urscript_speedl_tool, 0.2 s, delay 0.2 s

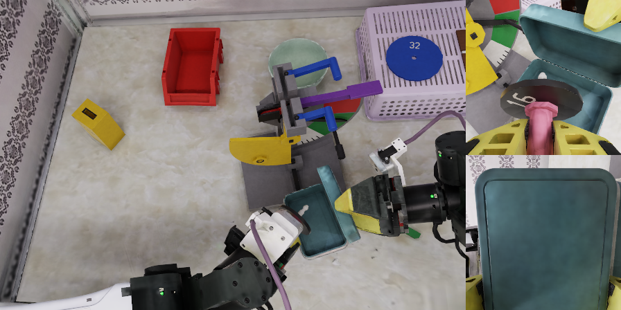R 94 674 193, -97 24 -1, 24 97 2, 77. L -4 667 164, 57 50 65, 73 4 -68, 15. Camera 853, -12 91 41, 99 13 0

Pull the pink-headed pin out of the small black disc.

speedl(in_tool([0.002, -0.001, -0.002, -0.01, 0.01, 0.00]), a=5) # right
rq_move(73) # right
speedl(in_tool([-0.026, -0.016, 0.014, 0.08, -0.06, 0.02]), a=5) # left
rq_move(255) # left
